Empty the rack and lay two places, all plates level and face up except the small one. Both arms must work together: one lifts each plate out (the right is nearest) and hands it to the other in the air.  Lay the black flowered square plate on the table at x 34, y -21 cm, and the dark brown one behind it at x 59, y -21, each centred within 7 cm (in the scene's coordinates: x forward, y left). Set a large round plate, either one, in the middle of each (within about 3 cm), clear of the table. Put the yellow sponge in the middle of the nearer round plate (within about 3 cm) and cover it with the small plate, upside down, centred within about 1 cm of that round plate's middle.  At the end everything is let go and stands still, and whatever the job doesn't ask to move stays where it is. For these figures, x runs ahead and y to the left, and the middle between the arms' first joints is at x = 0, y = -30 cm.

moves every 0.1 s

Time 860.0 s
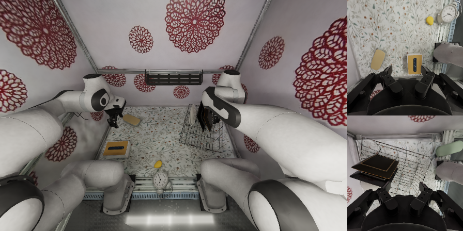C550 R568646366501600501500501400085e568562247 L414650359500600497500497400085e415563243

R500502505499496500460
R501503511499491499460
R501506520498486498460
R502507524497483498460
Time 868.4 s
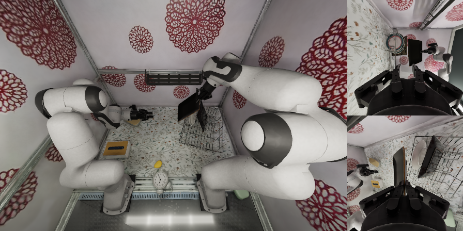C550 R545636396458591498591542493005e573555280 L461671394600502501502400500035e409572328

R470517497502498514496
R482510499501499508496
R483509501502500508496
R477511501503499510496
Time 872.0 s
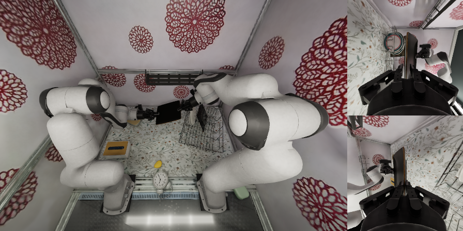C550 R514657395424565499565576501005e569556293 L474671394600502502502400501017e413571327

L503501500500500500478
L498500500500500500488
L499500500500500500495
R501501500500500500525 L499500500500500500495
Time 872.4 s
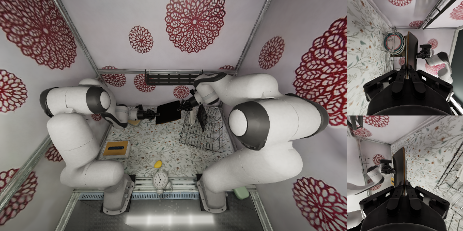C550 R514657395424565499565576501006e569556293 L475671394600502502502400501005e414571327

R502500500500500500525 L499500500500500500495
R506497500500500500525
R509495500500500500516 L501497499
R519488500500500499506 L498501504501500501495
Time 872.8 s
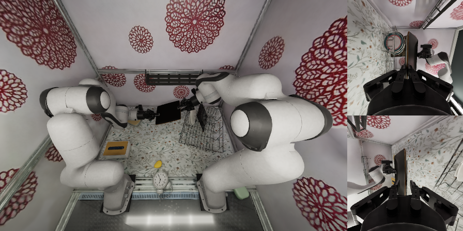C550 R517654395424564500564576501032e570555291 L474671394600502502502400501005e414571327

R526482500 L496506508500500503495
R519487499 L496505507
R517498503498502493500 L493511513500501504495
R519506508497503486500 L488518520500501508495
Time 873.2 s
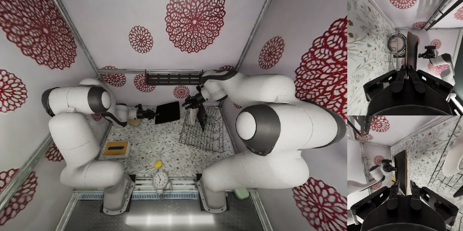C550 R525649396428569500569572499032e572555287 L471675399600509502509400501005e414572329

R519502509498503487500 L487518521500500508495
R515502506498503489500 L489515520500500507495
R514509505498503488500 L489518519500501509495
R514510508498503486500 L485522527500501511495
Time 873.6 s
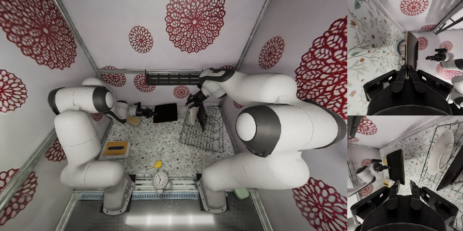C550 R532650399440580501580560494032e572555287 L466683408597522502522402500005e414575333

R508505506498502492500 L491512517499500505495
R509506506498502492500 L492513514499500505495
R512508507498503489500 L489517517500500508495
R515508510498504486500 L484522528500500511495
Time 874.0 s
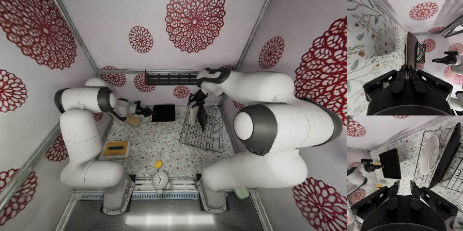C550 R537652401452588501587548489032e571555288 L461690415594533502533406501005e414579337

R508506506499502492500 L492512517500501505495
R509506506498502492500 L494516512500501504495
R513508507498503489500 L491522514500500506495
R515508510498503486500 L487529522500500509495
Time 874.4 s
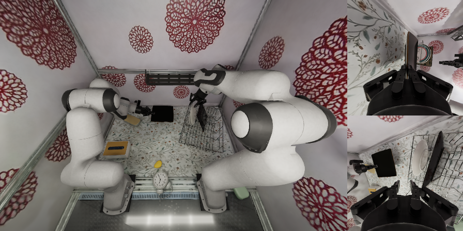C550 R541653404464593501592536484032e569555291 L457699422591541501541409500005e415584341

R516509511497504484500 L490527519500500507495
R521510513497505481500 L493525514500500505495
R522509514497505480500 L496515507
R519508512497505482500 L499504503
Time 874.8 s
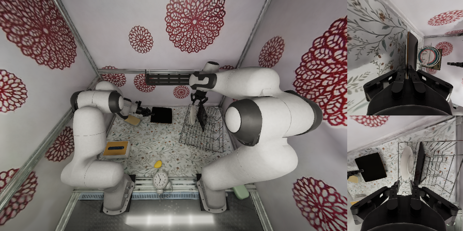C550 R549656408489599499596511476032e567556296 L454708426588547501547412501005e415590346

R513506508497503489500 L501496501
R510505507498502491500 L500497501
R510505506498502491500
R510506507499502490500
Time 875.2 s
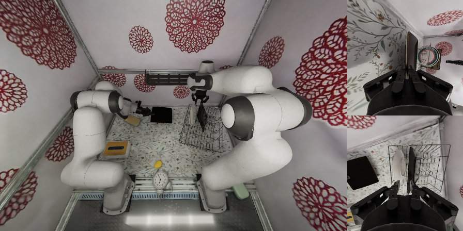C550 R554658411502600496596497472032e566557300 L455707427588547501547412501005e415590346

R506506506499502492500
R505504505499501494500
R504503504499501495500
R505503505499501495500
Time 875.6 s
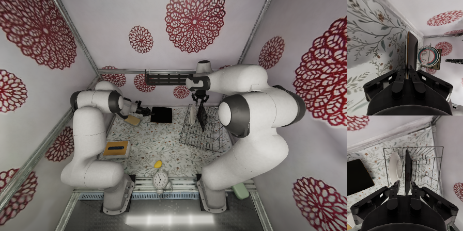C550 R557658412510599495595489469032e565558303 L454707427588547501547412501005e415590346

R506505504499501494500
R505505504499501494500
R502503503499500496500
R499502502
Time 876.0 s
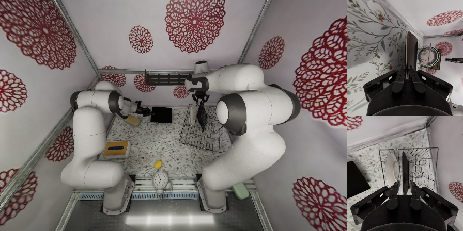C550 R559659413516598493593483468032e564558305 L454707427588547501547412500005e415590346

R499502501
R499503501
R499503501
R499502501
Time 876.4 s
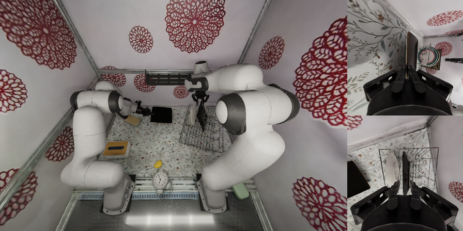C550 R558660413516598493593482469032e564559306 L454707427588547501547412500005e415590346

hold
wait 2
R501509500 L501507501
R503517499 L501514501
R504524498 L501517502500500499495
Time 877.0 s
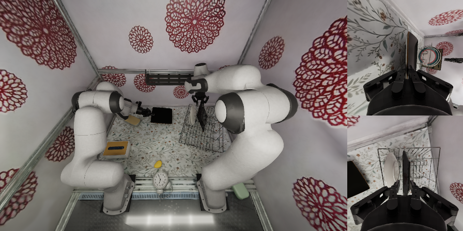C550 R559664413516598493593482469032e563559307 L455710427588547501547412501005e415592347

R504524497 L501514502
R502519497 L500509502
R502517498 L500508501
R507506498500499495500 L501505501
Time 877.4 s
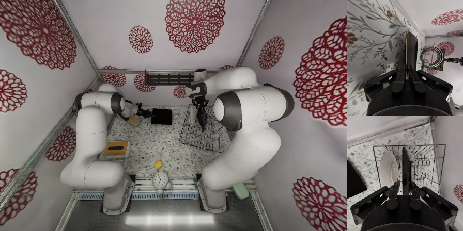C550 R560672412518598493593481469032e563560309 L455714427589546501546411501005e415595349

R511498496498498489500 L501502501
R513493494496498485490 L500503501500500502514
R512493494495498484490 L500506500500500503509
R515494495495498483483 L498504500500500506516
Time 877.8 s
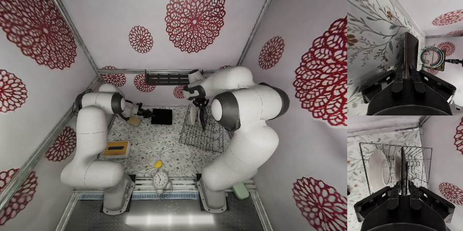C550 R566670410538592489588461474020e561560310 L455715428588547501547412501016e415595349

R516494495496498483490 L496502499500500508507
R509495497498499490481 L493498498500500509511
R503498499499500498488 L491499497500500510505
R501499500500500501492 L487501497500500507500
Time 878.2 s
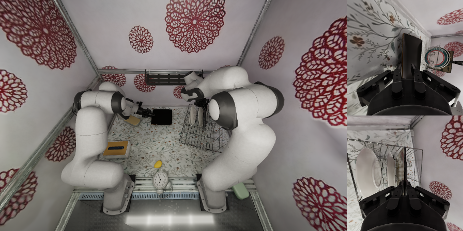C550 R569668409549586487583449477005e560561312 L452714428582557501557418501028e417592347

R499500500500499501495 L486500498
R498493499500499500495 L483492498499500496500
R499485499500500501495 L483483498500501492500
R500471499 L490472496500501492500
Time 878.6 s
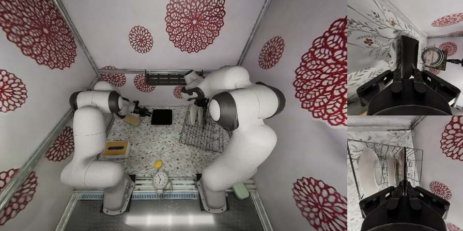C550 R569665409548587487584450477005e560561310 L446708427587550501550413501028e414590346

R501461499 L498465494500500494500
R500451499 L510462479500500491507
R499446498 L512465465500500487507
R504449498500500502495 L509478460500500487505
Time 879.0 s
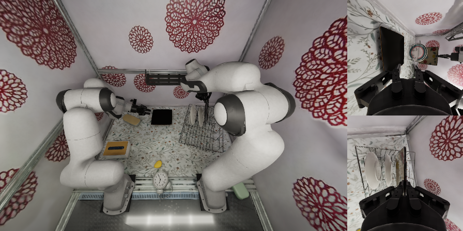C550 R569647409547587488584451477005e562559305 L450691418594535500535406501035e410582339

R509458497500499504495 L508485466501499490500
R512466497500499505495 L511486471501499491500
R507478498 L507493480500499495500
R505475498500499505495 L505494480500500495500
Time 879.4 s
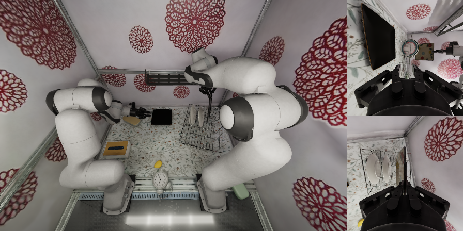C550 R572635409542590489587456478005e565557299 L453685408597523501523403501035e408577335

R508471497500499507495 L507489477501500492500
R514461496501499508495 L511485467500500490500
R510471496501499505495 L505494478500499495500
R499483494500499507495 L506492481500499495500
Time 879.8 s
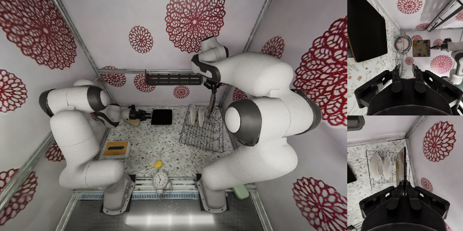C550 R576623408533594490591465478005e567556295 L456679398599511501511401500035e407575331

R495486494501498510495 L509489477500499492500
R498477492502498512495 L511486466500500490500
R502481493501499507495 L505494479500499495500
R489497490500498510495 L504494485501499496500
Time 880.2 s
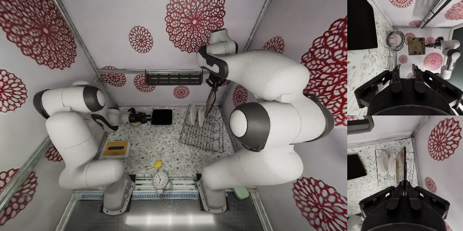C550 R574618405520598492596479480005e569555290 L459674389600499501499400500035e407573329

R478507490502497515495 L507492481501500495500
R473508485504497520495 L506496482500500496500
R476507482503497519495 L501502494
R472513484502497519495 L499504502
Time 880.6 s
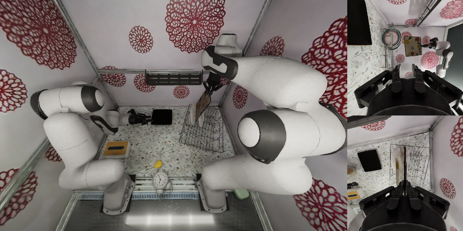C550 R564622399494600496599505484005e572555282 L460671384600493501493400499035e406572327

R470515488503497519495 L501504500
R471516487503497519495 L501505498
R472515486503497518495 L501505498
R481509492502498511495 L500504499
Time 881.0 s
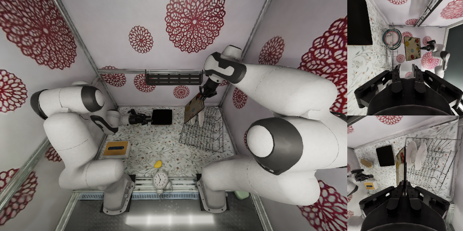C550 R553630394471596498595529489005e575555277 L460672384600494501494400500035e406572327

R480510494502499511495 L500503499
R475512493502498514495
R477513492502498514495
R479514493502499512495
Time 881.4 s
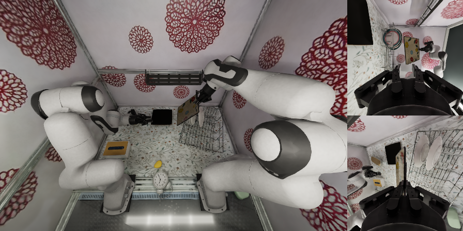C550 R544636392456590499589544491005e577556275 L460672384600494501494400500035e406572328

R475512493503498514495
R474513492502498514495
R475515493502499512495
R473513495502498513495
